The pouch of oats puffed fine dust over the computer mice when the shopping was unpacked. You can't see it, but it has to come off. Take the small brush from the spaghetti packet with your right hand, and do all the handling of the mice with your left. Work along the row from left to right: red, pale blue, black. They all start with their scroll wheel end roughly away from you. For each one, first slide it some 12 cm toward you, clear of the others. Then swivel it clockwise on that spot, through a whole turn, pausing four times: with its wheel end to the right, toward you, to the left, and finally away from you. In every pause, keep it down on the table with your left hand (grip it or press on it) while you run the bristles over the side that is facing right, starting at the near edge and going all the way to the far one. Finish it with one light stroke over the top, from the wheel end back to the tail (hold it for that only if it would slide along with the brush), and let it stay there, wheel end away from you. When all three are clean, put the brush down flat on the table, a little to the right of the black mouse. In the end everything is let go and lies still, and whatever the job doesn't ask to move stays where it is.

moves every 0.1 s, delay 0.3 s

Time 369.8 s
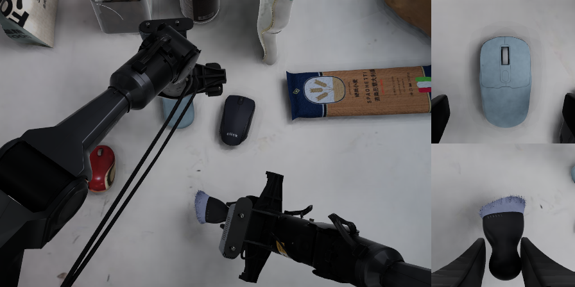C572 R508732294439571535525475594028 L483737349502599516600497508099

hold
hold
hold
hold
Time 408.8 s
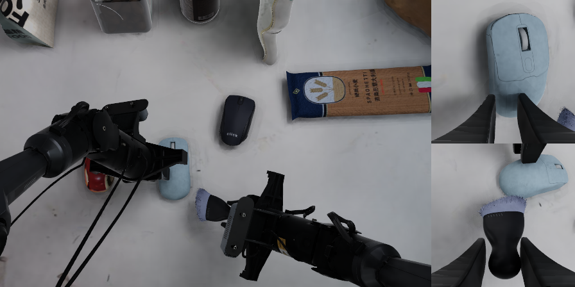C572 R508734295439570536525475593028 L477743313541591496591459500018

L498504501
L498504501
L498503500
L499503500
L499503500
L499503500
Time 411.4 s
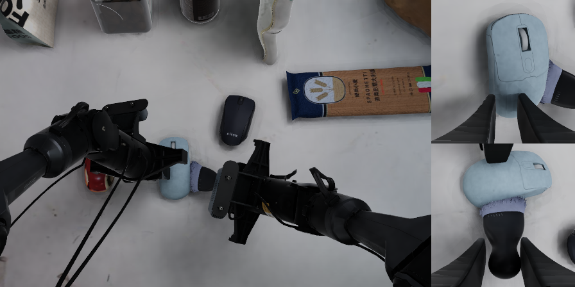C572 R504740310441573534524475594028 L477743313542591497591458500018

R491492528502500503490 L498503500
R490491528502499503490 L498503500
R489491526501499503490 L499503500
R489491524 L499503500
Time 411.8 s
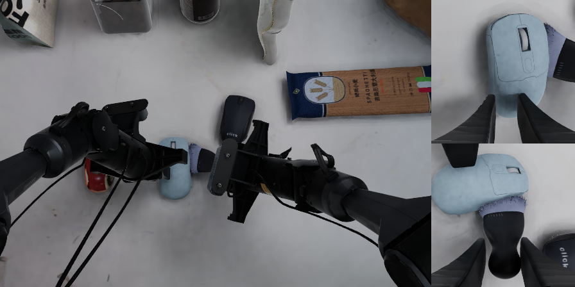C572 R504740318441573534524475594028 L477743313542591497591458500018

R488491519 L498503500
R488492515 L498503500
R494492516501500503490 L499503500
R501492518 L499503500
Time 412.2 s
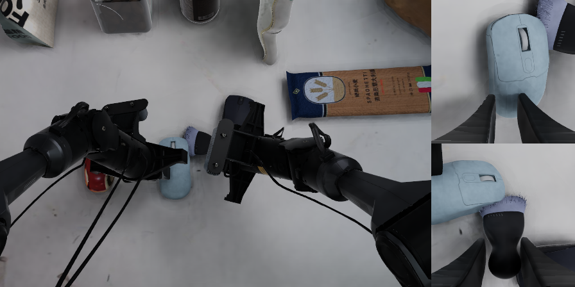C572 R502740326441573535524475594028 L477743313542591497591458500018

R500487515497501505490 L499503500
R498483511494503506490 L498503500
R491484505487508510490 L498503500
R486486500483511513490 L499503500
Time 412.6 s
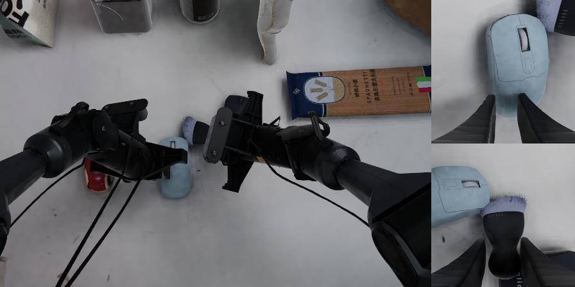C572 R502739330440572535525475594028 L477743313542591497591458500018

R484492498484511513490 L499503500
R485500497487509511490 L499503500
R489501499493505507490 L498503500
R492497501497503505490 L499503500
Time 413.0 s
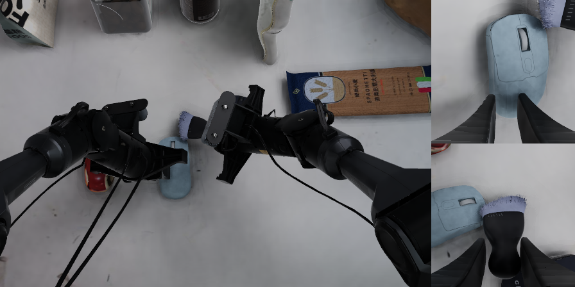C572 R500737331436570530534491594028 L477743313542591497591458500018

R494495501499501503490 L499503500
R495494501 L499503500
R495495501 L498503500
R495495501 L498503500
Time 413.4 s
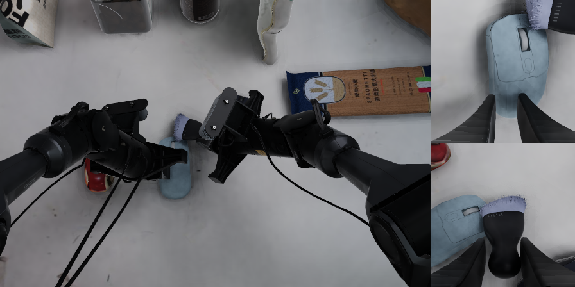C572 R498739330434569529541501591028 L477743313542591497591458500018

R496495501 L499503500
R497496501 L499503500
R498497501 L499503500
R499498501 L498503500
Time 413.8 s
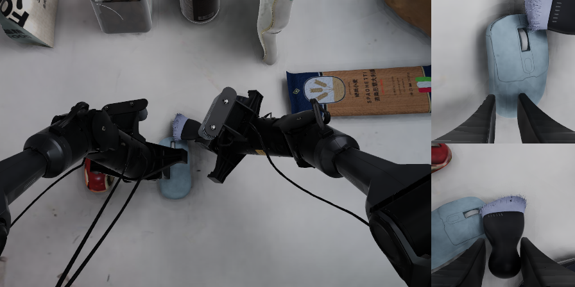C572 R498738330433569529541502591028 L477743313542591497591458500018

L499503500
L499503500
L499503500
R500505498 L498503500
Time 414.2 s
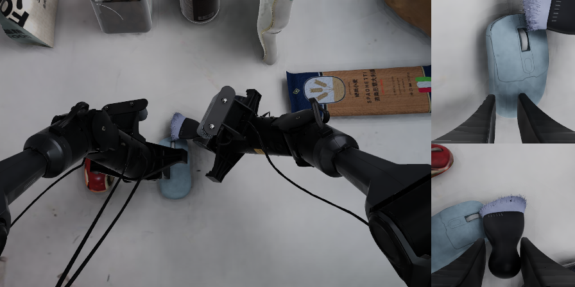C572 R497738330433568529541502591028 L477743313542591497591458500018

R500509496 L498503500
R501506489 L499503500
R503503482 L499503500
R504500477 L499503500
R504495476 L498503500
R505496474 L498503500
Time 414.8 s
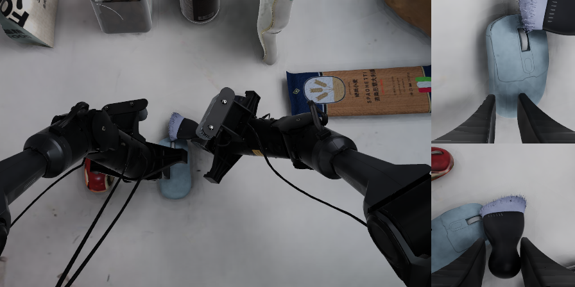C572 R496738329432567529542503591028 L477743313542591497591458500018

R506498473 L499503500
R506499472501500497490 L499503500
R507500471501500497490 L499503500
R507502472501500497490 L499503500
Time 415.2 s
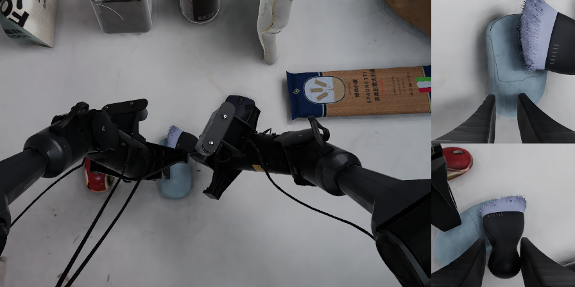C572 R496735322431566529541504591028 L477743313542591497591458500018

R508503473500500497490 L498503500
R508505474500499496490 L498503500
R507506473500499496490 L499503500
R507508475501499497490 L499503500
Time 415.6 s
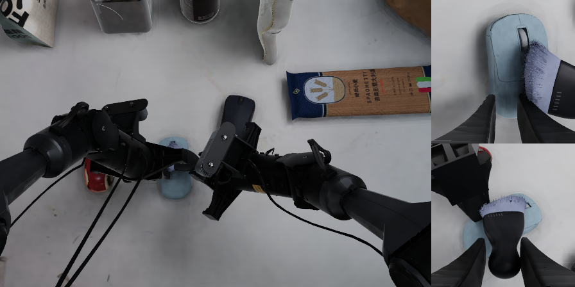C572 R496733314431566530542503591028 L477743313542591497591458500018

R507509477501499497490 L499503500
R507513478500499497490 L499503500
R507516477500499496490 L498503500
R507518477500499496490 L498503500
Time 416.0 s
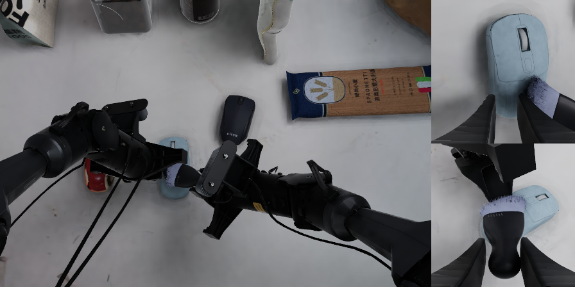C572 R496733307431566530542503591028 L477743313542591497591458500018

R508521477499498496490 L499503500
R511513475499498496490 L498500500
R514503476498498495490 L498498500
R525496482500498494490 L495486499
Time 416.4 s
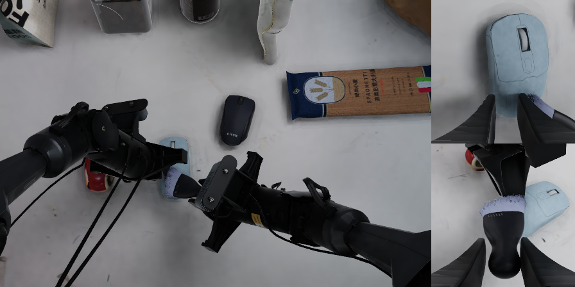C572 R496733302430564532543502590028 L477743313542591497591458500018

R532490489502497494490 L492473499
R554491488506493493490 L493472499
R575495488509491492490 L497474500
R587503485510489491490 L510481508503502502500
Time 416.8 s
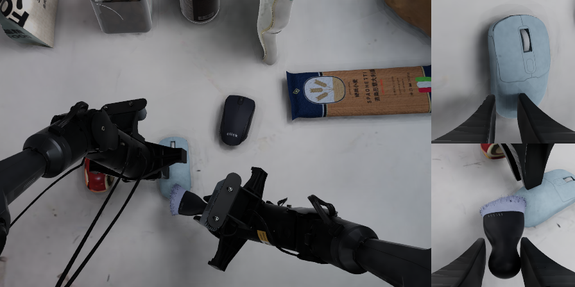C572 R499732296431566529540501591028 L476742314541591497591459501018

R587507482511487492490 L521484516505504505500
R567513482509488494490 L538487528509506510520
R548517483507489495490 L549490534511508515520
R525512488504492497490 L555492538513508517540
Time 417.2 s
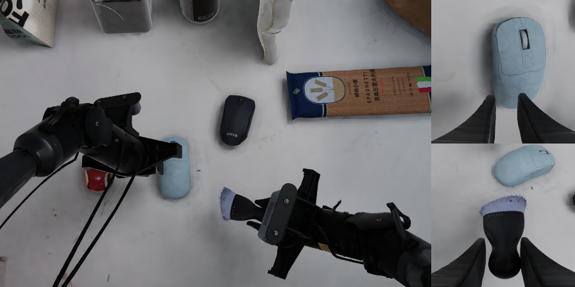C572 R522729294433568531533489594028 L476738315539592498592461501018

R511507492501495499490 L555491540514508518540
R504506493 L551491539514508517540
R502505493 L547490537514508516529
R501505493 L533490527511506512516
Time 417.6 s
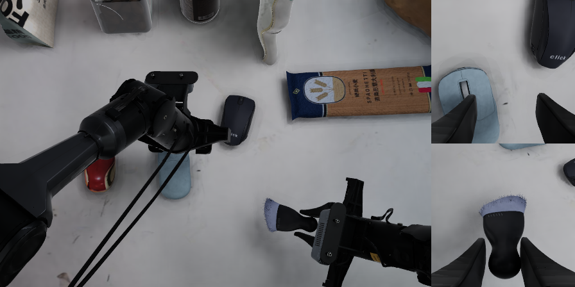C572 R537731291433568531523480595028 L493737327525596508596476487061

R501505493 L520489518508503508505
R501505494 L508489509505501504500
R501503496 L502488505503499502500
R501501498 L500487502
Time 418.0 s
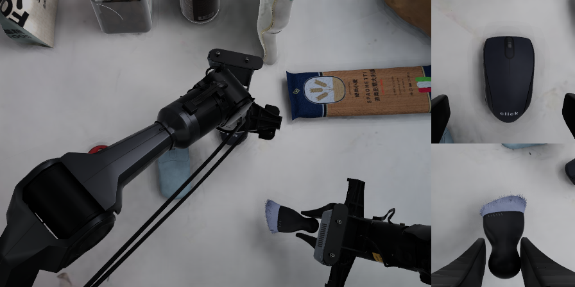C572 R537732290433568530523481595028 L509738337512598519597493475099

L500487501
L501487501
L501487501
L501489501
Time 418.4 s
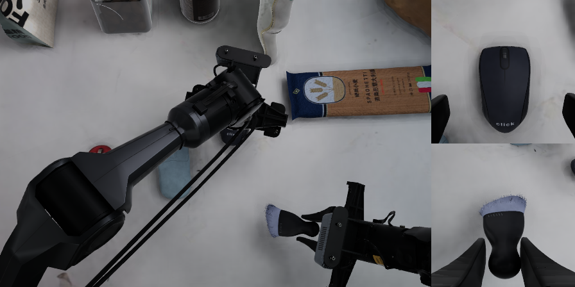C572 R537733289433568528522482596028 L510739339509597521597496475099

L500492500
L500493500
L501494501
L501496501
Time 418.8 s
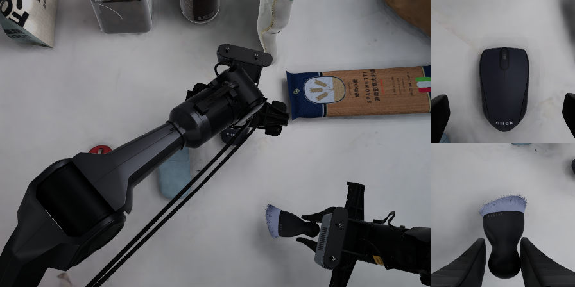C572 R537733289433568528521482596028 L510737339509597522597497475099

hold
hold
hold
hold
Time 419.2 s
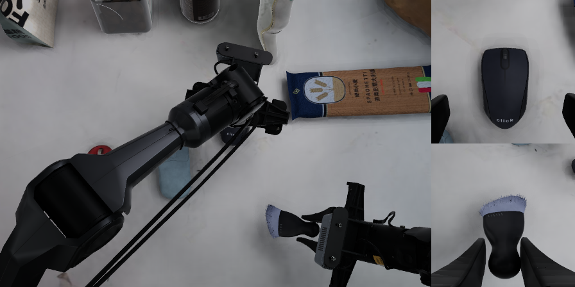C572 R537733289433568528521482596028 L510736339509597522597497476099

L500504499500501500479
L500507499500501500479
L500519499500501500489
L500530499
L500536500
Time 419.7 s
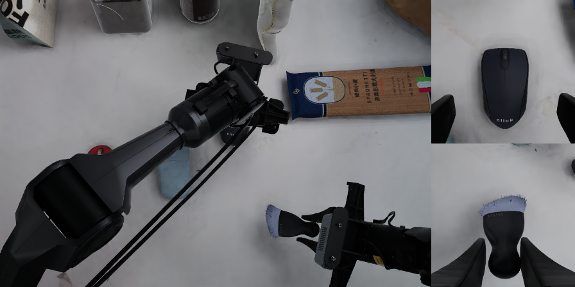C572 R537733289433568528521482596028 L510736339509597522597497476084

L500539500
L500531499
L500521499
L500513500499501500482
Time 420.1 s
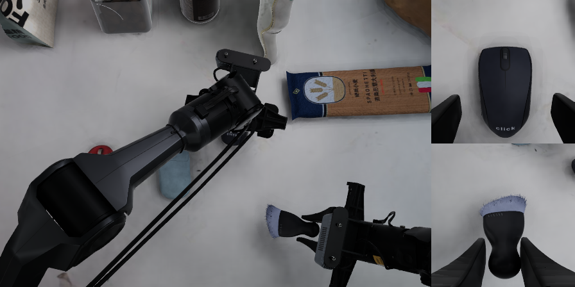C572 R537733289433568528522482596028 L510742339509597523597496475078

L500510499499501500482
L500509499499501501491
L500509499
L500509499
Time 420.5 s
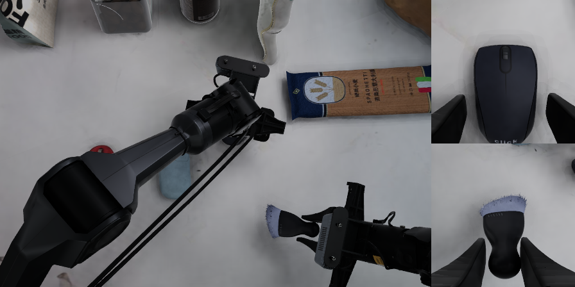C572 R537733289433568528522482596028 L510746339509597523597496475065

L500507500
L501504500500500500484
L501501500500500499484
L500500500500500499492
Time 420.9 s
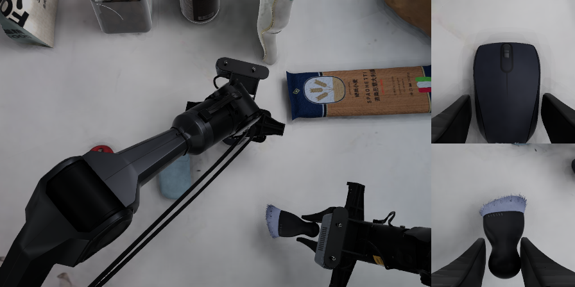C572 R537733289433568528522482596028 L509748338508597522597497475061

L500500500500500500492
L499500500500500500492
L499499494
L499499489
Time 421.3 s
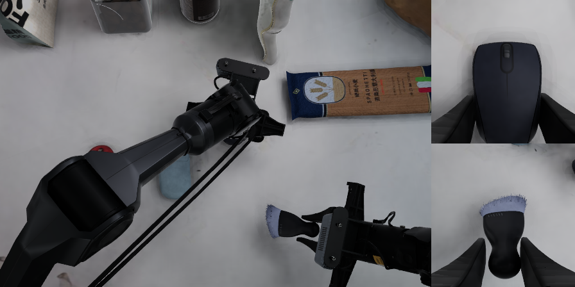C572 R537733289433568528522482596028 L510748338509597522597497475053

L499499476
L500500465
L500500457
L500500455
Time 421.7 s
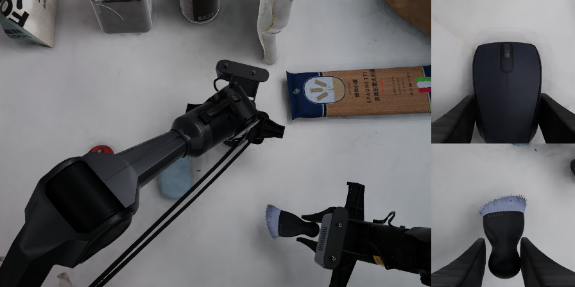C572 R537733289433568528522482596028 L509748337509597522596497474053

L499500455
L499500456
L498501459
L498501462
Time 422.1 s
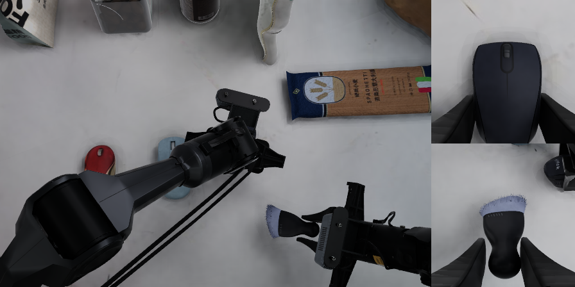C572 R537733289433568528522482596028 L509748323509597522596497473053

L498500474500503500490
L497500484500507500490
L497500493500525500490
L496500497500543501490
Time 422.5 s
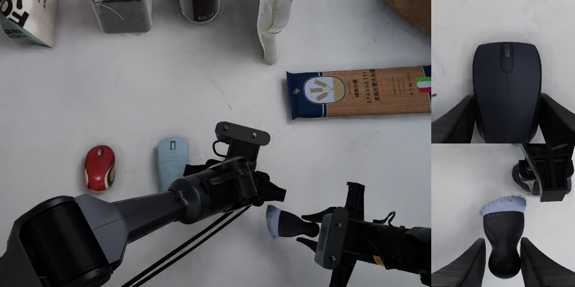C572 R537733289433568528522482596028 L509748311510597522596497473053

L496500499500555501490
L496499501500542500490
L497500501500543500490
L497500500499532500490
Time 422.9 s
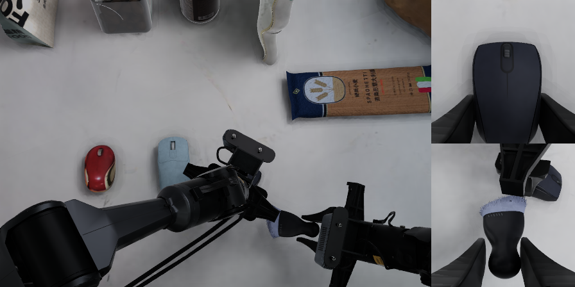C572 R537733289433568528522482596028 L509748307516597518583496444053

L498499500499543500490
L498499500499551500490
L498500500499546500490
L499500499499535500490
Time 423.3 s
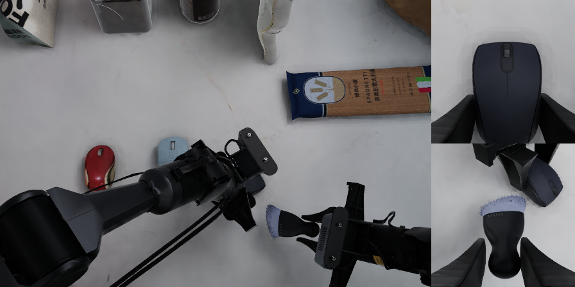C572 R537733289433568528522482596028 L509748308523597508548496412053

L500502498499518500490
L500503498498508501490
L500503498
L499503498
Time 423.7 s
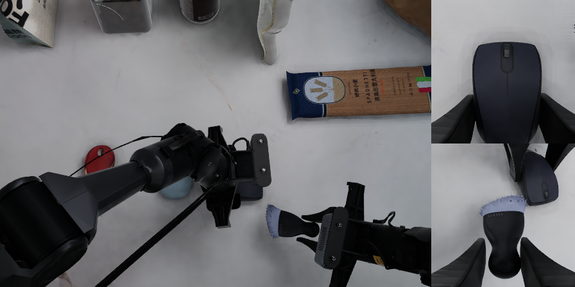C572 R537733289433568528522482596028 L509748308524597497503496400053

L498503498
L498503498
L498503497
L498503497
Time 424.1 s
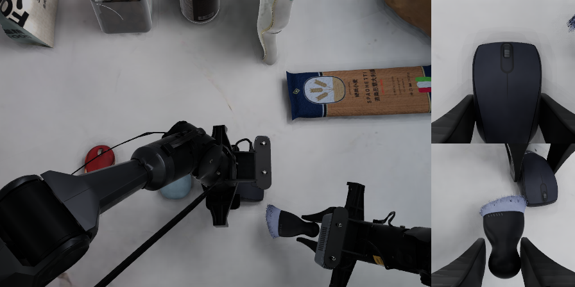C572 R537733289433568528522482596028 L509748308524597496499496400053

L499503497
L499503498
L499503498
L498502499
L498502499
L499502499
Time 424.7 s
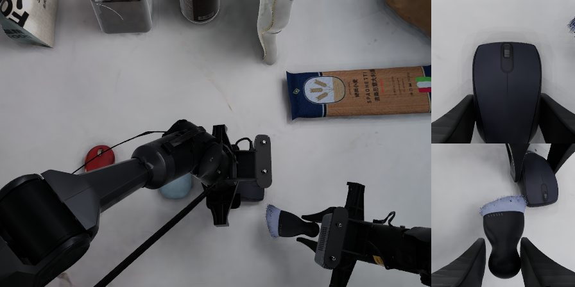C572 R537733289433568528522482596028 L509748308524597495499495400053

L499502498
L499502499
L499502499
L499502499
L499502499
R496509505500502498490 L499502499
R493517510500505496490 L499502499
R492520514500506494490 L499502499
R494519517499507493490 L499501499
R496514514499506494490 L499501499
R497508513500504495490
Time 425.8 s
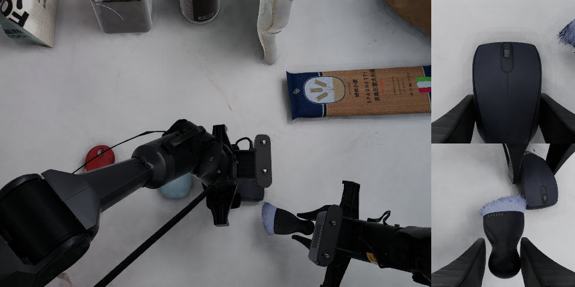C572 R535735290434569530524482595028 L509748308524597495500495400053

R499504514500502497490
R501503515
R502502520
R503501524
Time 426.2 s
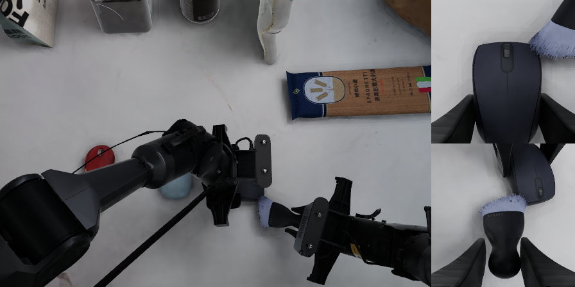C572 R534739293439573532529482594028 L509748308524597495500495400053

R502500527 L500501498
R500498527 L500501498
R498498526 L500501498
R497498527 L500501498
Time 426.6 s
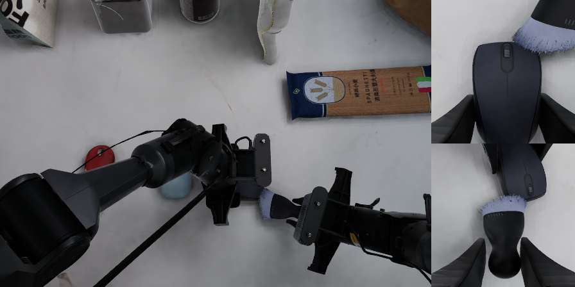C572 R535740298440574532528482594028 L509748309524597495500495400053

R495498526
R494498525
R493498524
R492499521
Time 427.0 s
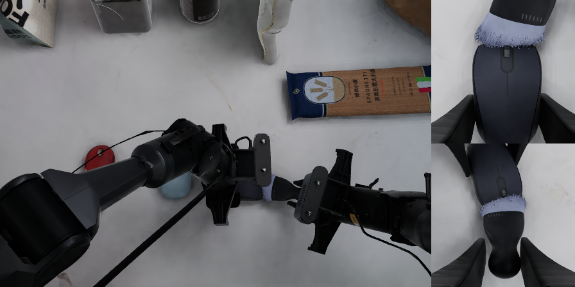C572 R535739305441574532529482594028 L509748309524597495500495400053

R492500515
R492501512
R499501513 L499499500
R505501516 L498498501
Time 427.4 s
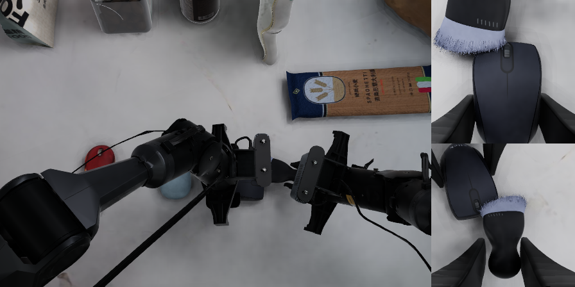C572 R534739313441573533530482594028 L509748309524597495500495400053

R511497506 L498497501500504500490
R515492496 L498497502500507500490
R516488478 L498497503500529500490
R515486463 L498497504500548500490
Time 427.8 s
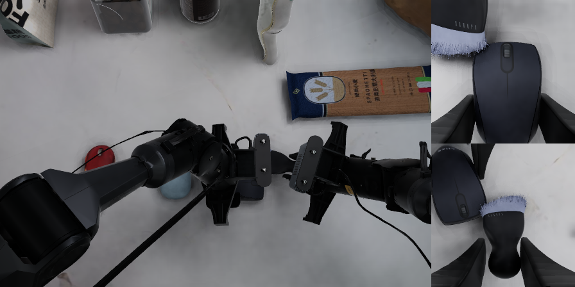C572 R535739316440573533529482594028 L509748309524597495500495400053

R510489452 L499497504500554500490
R506491449 L499497504500551499490
R501495450 L499497503500532499514
R497497452 L498496503500516499509
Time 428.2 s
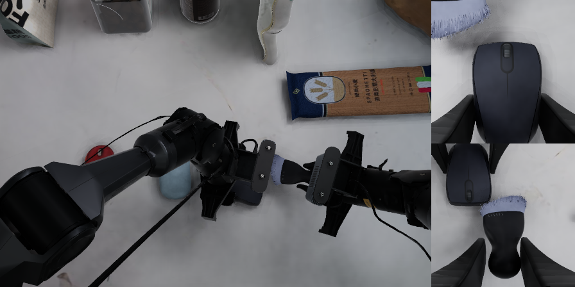C572 R540735308440573533529481594028 L509748308520597487466495406053

R491502463 L499482505501505499521
R488506473 L503464509503501498516
R493505488 L504456511503499497508
R498503498501503498490 L506451514505497496500
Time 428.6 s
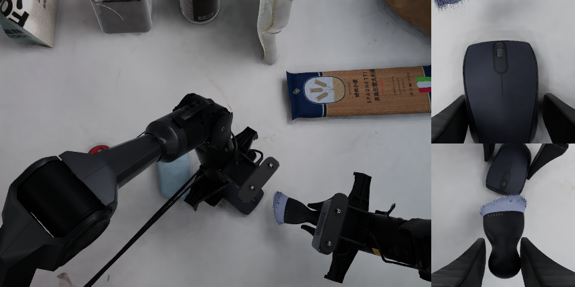C572 R539732291439573533528482594028 L507750306513597477436490424066

R501501502502502498490 L506459514507482497500
R502501502 L505469513509468499500
R502501502 L506477512510449502500
R502501502 L508482513510436504500
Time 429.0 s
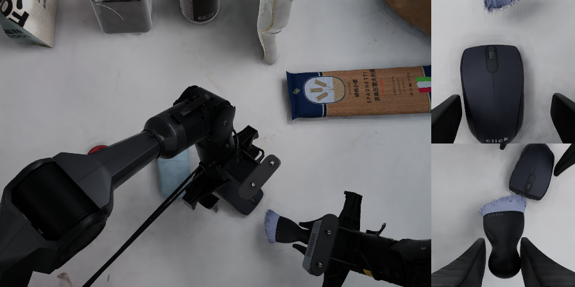C572 R536733286439573532528482594028 L507744305511596474437487424078

R501501502 L510482514509428504500
L510482514508426504500
L510482514506425504500
L509482514505425504500
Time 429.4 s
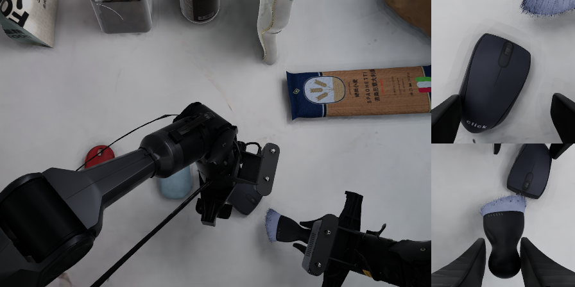C572 R537734286440573533529481594028 L506743304510598485486487402078

L510482515503425503500
L509483514501425502500
L508484514500426500500
L508484513499427499500
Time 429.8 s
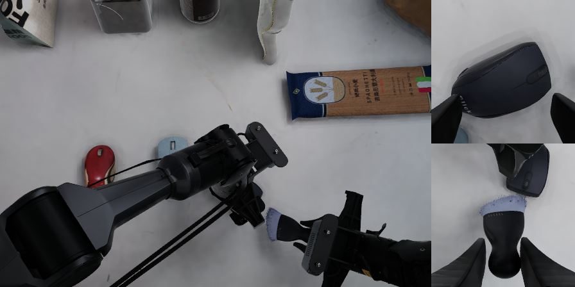C572 R537734287441573534529481594028 L508744305505600496564494424078

L508483513501443497500
L507483513501457496500
L508482513503476494500
L508482513503487494500
